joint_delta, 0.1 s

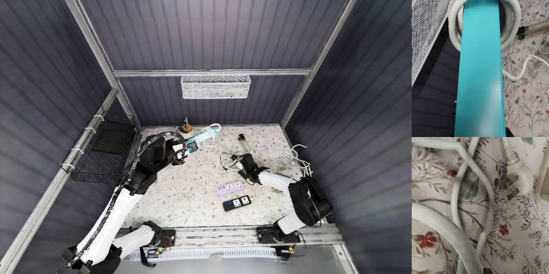R joints 24 92 44 -7 19 -28, 359 -198 52, 62 -6 -78, 55 -67 49, 6. L joints -29 64 81 -40 6 51, 293 126 396, 76 -53 -38, -61 -37 -70, 30. Camera -86 49 912, 63 -1 -78, -2 -100 -1

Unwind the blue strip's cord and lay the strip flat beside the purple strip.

R500500503501501500494 L500500500500500500470
